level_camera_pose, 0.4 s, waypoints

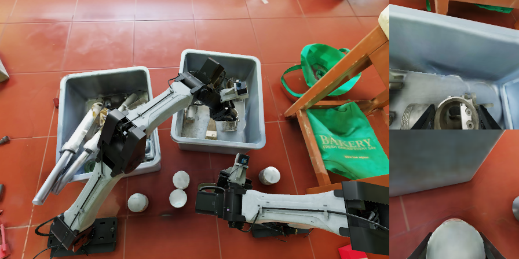R 163 678 110, 20 77 61, 95 -1 -30, 56. L 169 632 329, 77 62 -13, -2 -17 -99, 54. Camera 719, 4 92 38, 100 -5 0
R541670278520577561595499470056 L542658332577562487498483401054

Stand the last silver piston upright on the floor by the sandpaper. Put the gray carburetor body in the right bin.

R541670276520579558596497471016 L542661330577561481494477403013
